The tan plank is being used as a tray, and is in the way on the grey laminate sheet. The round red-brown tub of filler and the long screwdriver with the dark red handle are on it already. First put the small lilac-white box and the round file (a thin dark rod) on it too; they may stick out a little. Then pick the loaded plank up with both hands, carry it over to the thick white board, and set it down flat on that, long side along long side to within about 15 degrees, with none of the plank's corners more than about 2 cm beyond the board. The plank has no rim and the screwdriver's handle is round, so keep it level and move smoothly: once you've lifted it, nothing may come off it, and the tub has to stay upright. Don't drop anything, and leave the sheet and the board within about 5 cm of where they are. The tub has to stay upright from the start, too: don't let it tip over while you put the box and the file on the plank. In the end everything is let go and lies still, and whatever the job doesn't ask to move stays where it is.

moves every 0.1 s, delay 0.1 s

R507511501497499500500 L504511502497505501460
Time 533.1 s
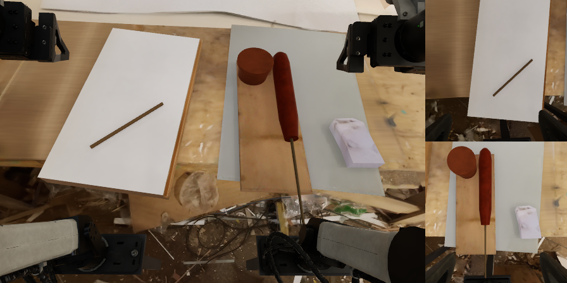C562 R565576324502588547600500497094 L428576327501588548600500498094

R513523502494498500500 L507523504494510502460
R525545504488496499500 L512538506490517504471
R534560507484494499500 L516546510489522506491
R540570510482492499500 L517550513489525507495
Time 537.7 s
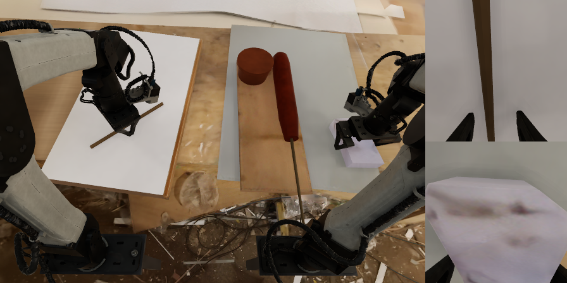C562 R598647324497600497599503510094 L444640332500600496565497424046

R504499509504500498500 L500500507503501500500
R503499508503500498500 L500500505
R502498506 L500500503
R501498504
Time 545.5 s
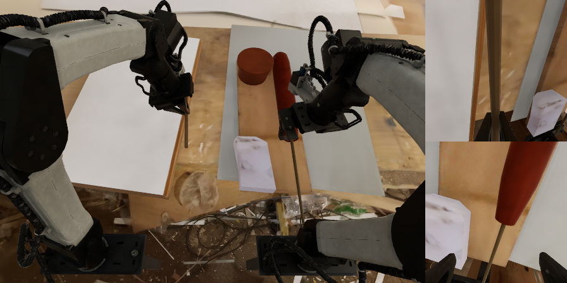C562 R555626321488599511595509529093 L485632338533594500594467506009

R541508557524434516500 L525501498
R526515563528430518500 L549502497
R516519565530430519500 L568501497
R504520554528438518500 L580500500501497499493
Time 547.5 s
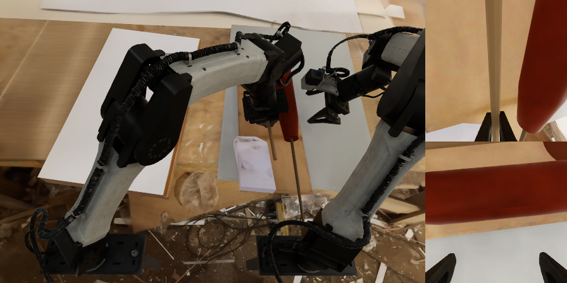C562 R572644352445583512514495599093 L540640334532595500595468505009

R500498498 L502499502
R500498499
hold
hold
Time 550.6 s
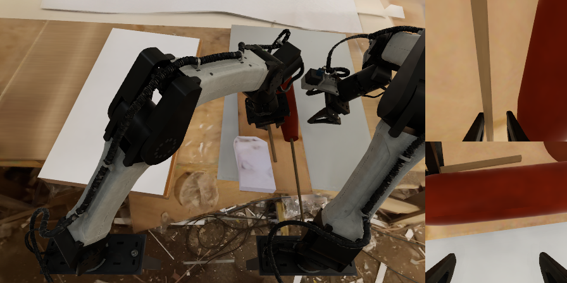C562 R572643352445583511514496599093 L544646336536593502593464504024

L462467499507512502500
L452467505516528500500
L446472515525539498500
L446481520530548496500
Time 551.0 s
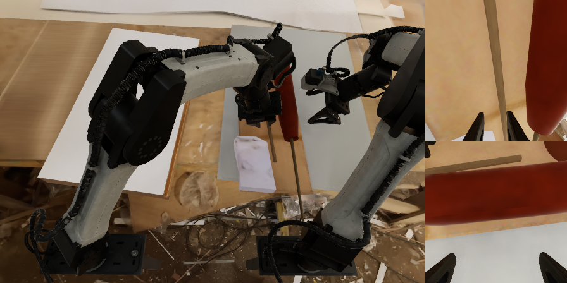C562 R572643352445583511514496599093 L535641336536593503593465489025

L452487522533554494500
L465488521535558493540
L473486519536560491540
L480484518537561490540
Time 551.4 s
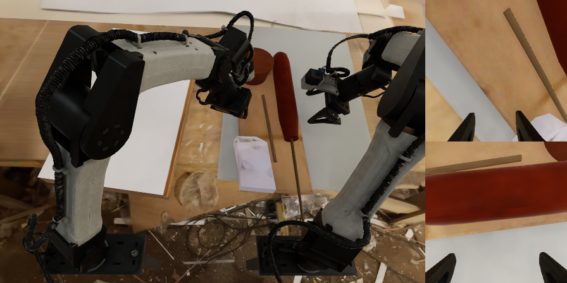C562 R572643352445583511514496599093 L518642345542590509576471441054

L484483516537562489530
L490487512533555490521
L495494506528547491506
L505506498519534493500
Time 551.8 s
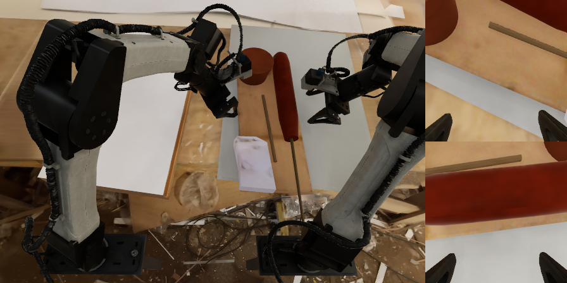C562 R572643352445583511514496599093 L512641354554583511533491406094

L511518493511524495500
L509521490504515497500
L504520488499509498500
L501512487498506498500
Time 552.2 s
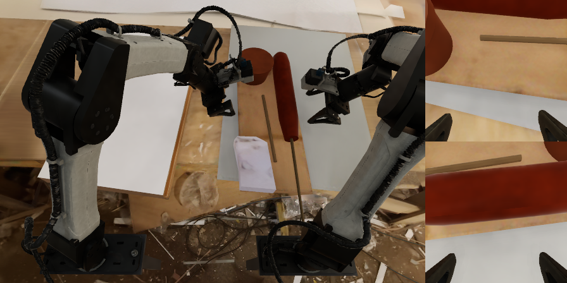C562 R572643352445583511514496599093 L514642357560579512513504401094

L501507487497505498500
L500508486496504498500
L499508486496504498500
L499507488496503499500
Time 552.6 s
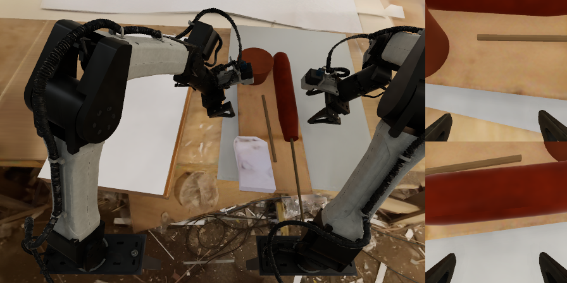C562 R572643352445583511514496599093 L514644357560579510511505401094

L500503492498502499500
L500500497
L499501497
hold
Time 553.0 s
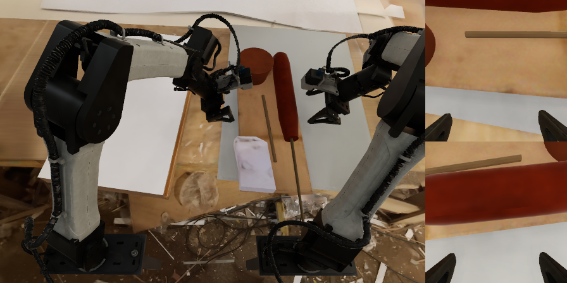C562 R572643352445583511514496599093 L514645354562579507508502400094

hold
hold
L500498501
L500498501
L500498501
L500498501
L500498501
L500498501
hold
L500498501
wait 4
R499502500 L500501501
R497504500500499500500 L501503500
R496509500 L501509500
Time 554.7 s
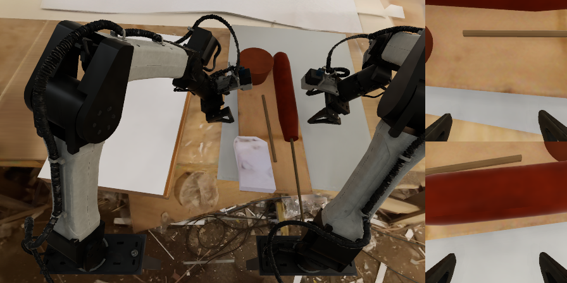C562 R572644352445583511514496599093 L514645354562579506508502400094

R497514501 L501514500
R499518503 L501519500
R501521505 L502522500
R502521506 L502523499
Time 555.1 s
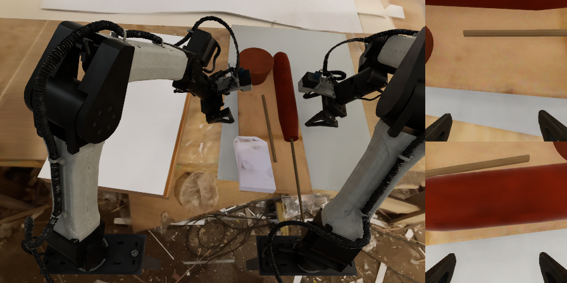C562 R571646351444582510513497599093 L515646354562578508508504400094

R501521505 L501525498
R501518505 L501523497497500501500
R501517504 L501519497497500501500
R501516504 L501516497
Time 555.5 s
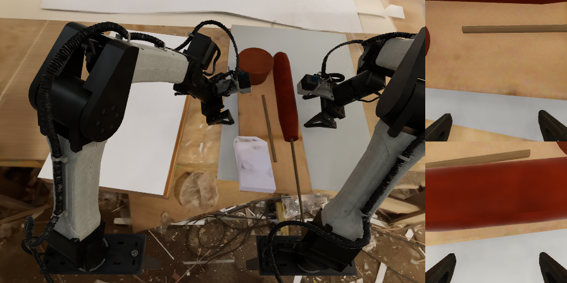C562 R571647351445583511513495599093 L515649355563577509508504400094

R501516503 L500515496497500501500
R500515502 L500515496497500502500
R500515502 L500515496497500502500
R500514502 L500514496497500501500
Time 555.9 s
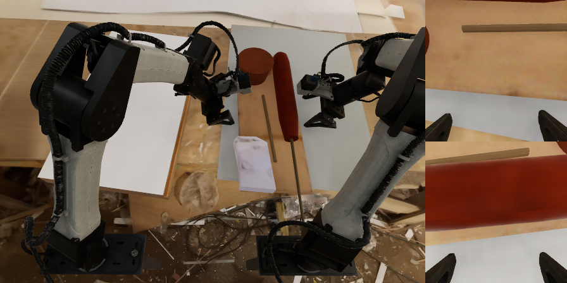C562 R571648352445583512513495599093 L515649355563577508508504400094

R500510501 L500512496
R500509501 L499512496498499502500
R500509501 L497512496498499503500
R500509501 L496511496498499504500
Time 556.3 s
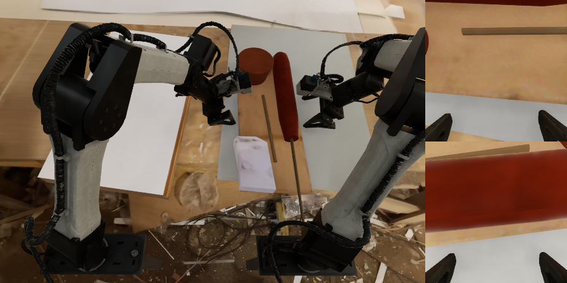C562 R571649352445583511514496599093 L516650355564576508508504400094

R500509501 L496511496498500504500
R494506502500499502500 L502507494498501503500
R488503503500499504500 L509504492498502501500
R482500503499499506500 L515499493499503500500
R477498502499499508500 L519495494500504499500
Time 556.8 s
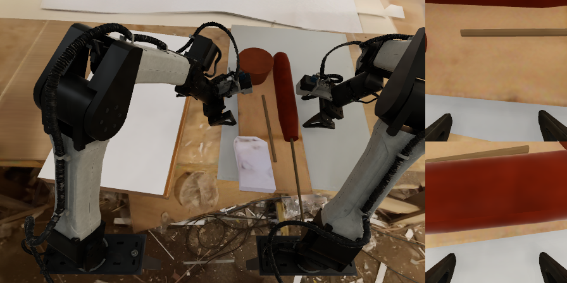C562 R570649352444582511514496599093 L517650354565576507508503400094

R475495501499499509500 L519490498501504498500
R472491500498499511500 L524485498501504496500
R463487498496500516500 L533477497503506492500
R454483496494501520500 L543469497505508488500
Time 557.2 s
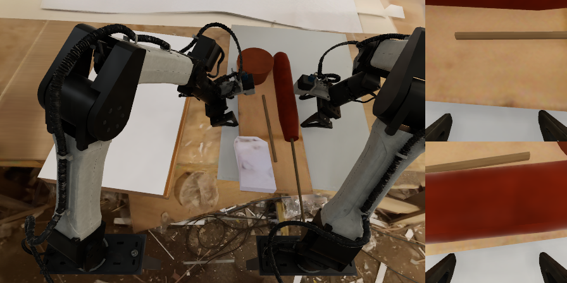C562 R569649352444582511513496599093 L518650354564576506507501400094

R445479493492501524500 L551460495507510483500
R437474491490502529500 L559452494508512479500
R437474491490502528500 L559452494508512479500
R438475491490502528500 L558453494508511480500
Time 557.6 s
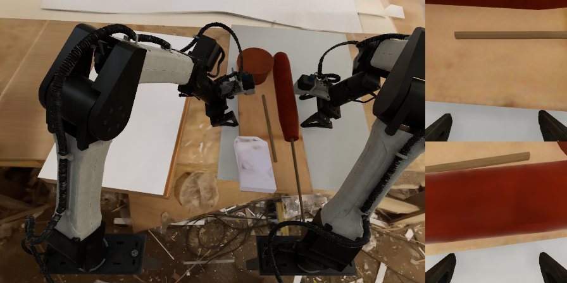C562 R569649352444582511513496599093 L518650354564577505507501400094

R438475491490502528500 L558453494508511480500
R438475491490502528500 L558453494508511480500
R438475491490502528500 L558453494508511480500
R438475491490502528500 L558453494508511480500
R438474491490502528500 L558453494508511480500
R438475491490502528500 L558453494508511480500
R433470487487503531500 L563441493509513474500
R428466482484504533500 L568430492510515469500
R425463481483505535500 L568423490510517465500
R423459479481505536500 L568416487509518462500
R421456477475507537500 L567421484503519462500
R418452475469509538500 L565425481498520462500
R416448475465510538500 L563422480495520462500
R415443475464511538500 L561419479493521463500
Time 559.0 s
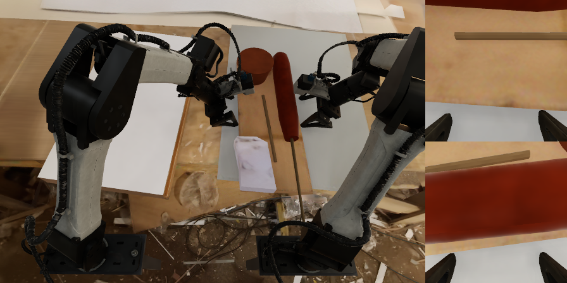C562 R569649352444582508514500599093 L518650354566575503506499400094

R414442476465512539500 L559421476490520464500
R412442476466513539500 L557424474489520465500
R412443477467514539500 L555426473488519465500
R412444477467514538500 L553428473487519466500
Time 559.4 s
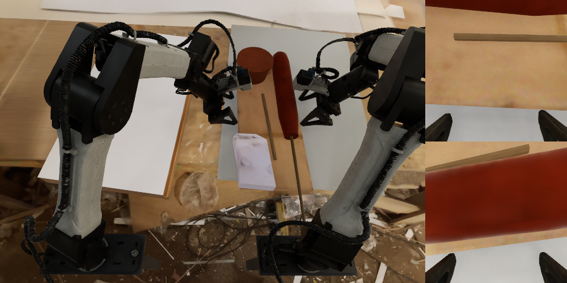C562 R568648352444583502517509598093 L518649354570572496504491401094

R412444478467514538500 L551430472486518467500
R412444479468514538500 L549431472485517468500
R412445480468514538500 L548433471484515469500
R412445481468515538500 L546435471482514469500
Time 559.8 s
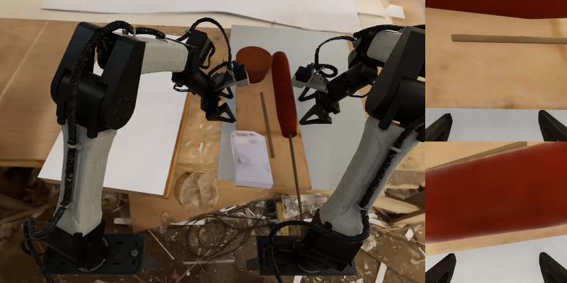C562 R567647351443582498521516596093 L517648354572568488499483401094

R412444482469515538500 L545436471481513470500
R412443484469516539500 L544437470479512470500
R412443487471516539500 L544439473480510472500
R412443489472516540500 L543441475480509473500
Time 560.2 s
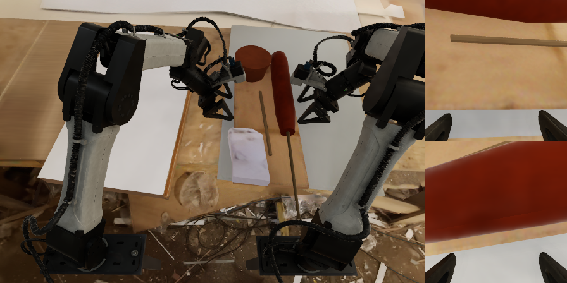C562 R566646351442581495524523594093 L516647355575564481496476403094

R413443490474515539500 L544442475482508474500
R414444490476514539500 L545443474484508475500
R414444490477514539500 L546444474487507476500
R415445490478514539500 L546444474487507476500
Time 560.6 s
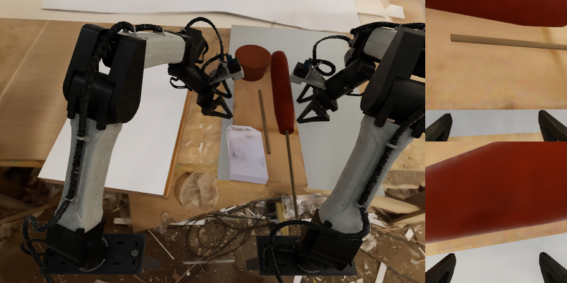C562 R565646351441580493526528593093 L515646355576561477495471405094

R415445490478514539500 L546444474487507476500
R415445490478514539500 L546444474487507476500
R415445490478514539500 L546444474487507476500
R415445490478514539500 L546444474487507476500
R414447490480509538500 L548443469488510475500
R414450489482504538500 L550443465489514474500
R415453489484500537500 L552445464489515474500
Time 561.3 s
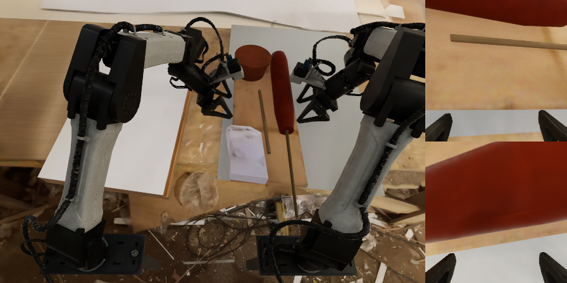C562 R565646351441580492525528593093 L515646355576561477494471404094

R418455489486498535500 L553447464489516474500
R421458490487498533500 L553449466489515475500
R424461491488498531500 L554451468490514476500
R428460496494500529500 L555448471497514474500
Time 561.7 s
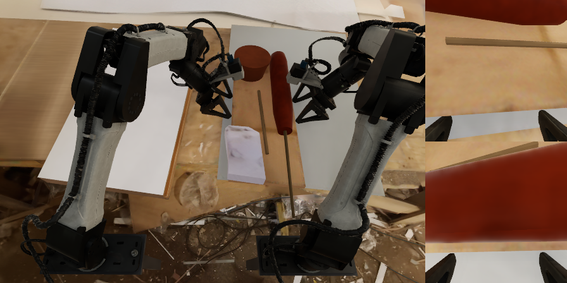C562 R563646351440578485513528595093 L515646355574561472488471405094

R430459501500502528500 L555445474505515473500
R433458504505504527500 L556442477511515472500
R434456507510503526500 L557438480517517471500
R435457508513502527500 L557440480519517471500
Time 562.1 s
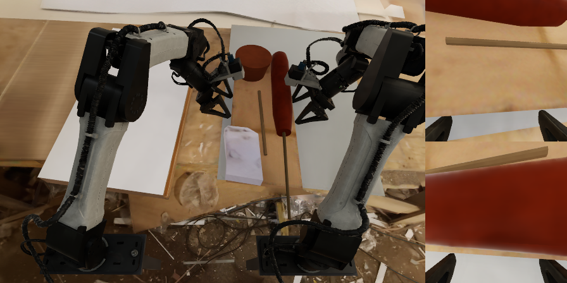C562 R562646350440579486510525596093 L515646355574561471487471405094

R436457509515500528500 L558441479521517472500
R437458504515497528500 L556444475520518473500
R438458501515495528500 L554446471518518475500
R445465496509490525500 L545457472512520479500
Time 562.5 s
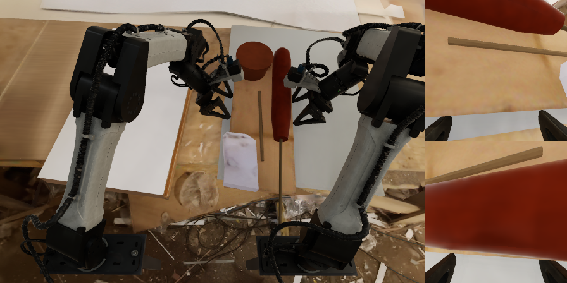C562 R562647350441580492513519597093 L515647355575561474486477404094

R453473492503485522500 L536469474506522483500
R451475494496487522500 L537472476498518484500
R449478497488491522500 L539476479490511484500
R448478496489494521500 L540476478491509483500
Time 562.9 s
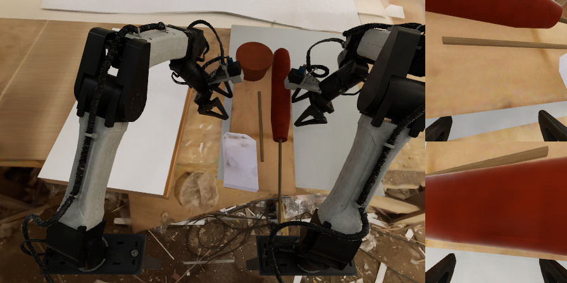C562 R562647350441580489508519598094 L514647355572563470480478405094

R447479494492495520500 L540476478493508483500
R447481494496495519500 L540477478495509483500
R448481494496495519500 L540477478496509483500
R448481494496495519500 L540477478496509483500
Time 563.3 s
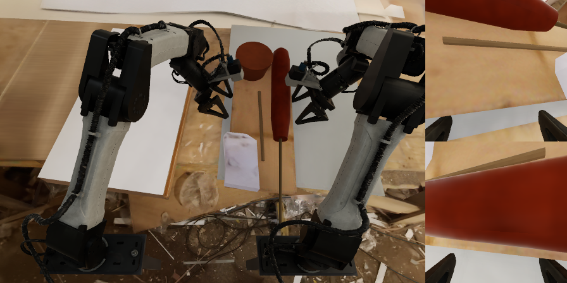C562 R562646351440578486508524597094 L514647355572561468481474405094

R447481494496495519500 L539478477497509483500
R447481494496495519500 L540478477497509483500
R448481494496495519500 L540478477497509483500
R446479496493498520500 L544470482497505482500
R444477498489502520500 L549463486497501481500
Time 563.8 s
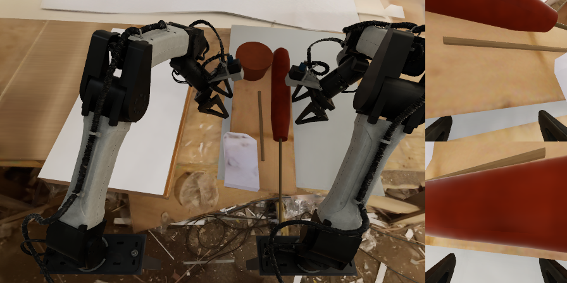C562 R562646351440578486508524597094 L514647355572561468481473406094

R447481501491509528500 L552460485498496481500
R451486504496515536500 L554458484502494481500
R456495500496521539500 L550463480501492485500
R463503498494524538500 L547467475498492489500
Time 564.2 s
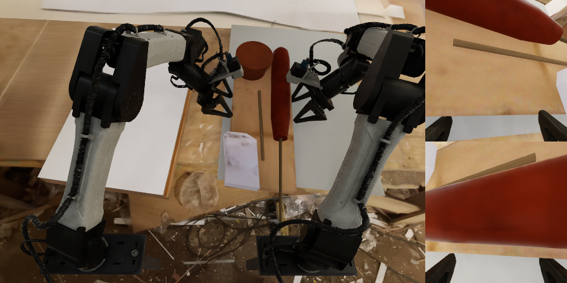C562 R561645351432572489515528595094 L516646355578558476494469405094

R466506502491518527490 L543478478494495493491
R470509505488511514490 L539488482490497496491
R469508505480507508478 L534495485483496494478
R468506506475508508483 L532502486478494492484
